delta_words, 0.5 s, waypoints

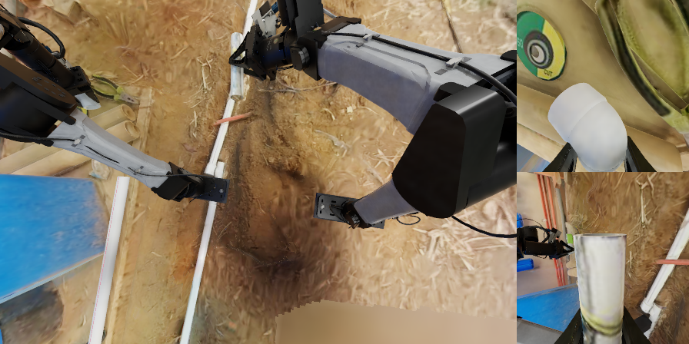R -83 401 301, -86 48 16, 49 87 0, 31. L -583 480 261, -23 95 -22, 82 31 49, 43. Camera 649, -7 100 6, 100 7 0

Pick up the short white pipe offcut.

R left 2 down 8 tipnear 1 ccw 1 tipleft 1 close 31 L left 6 up 2 near 6 tipnear 1 tipleft 2 close 43
